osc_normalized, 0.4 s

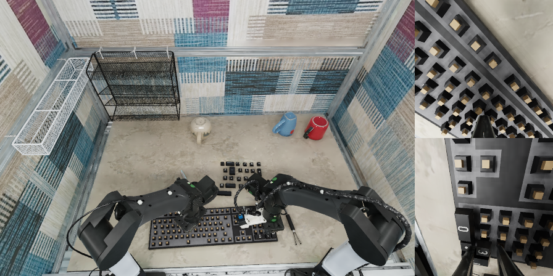R 160 -149 33, -17 -1 -99, 99 4 -17, 26. L 182 120 29, -3 1 -100, 74 -68 -3, 0. Camera -117 55 899, 63 0 -78, -2 -100 -2

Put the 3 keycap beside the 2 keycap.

[-0.001, -0.001, 0.003, -0.001, 0.012, 0.000, 1.00, 0.001, 0.000, -0.005, 0.000, 0.000, 0.000, 1.00]
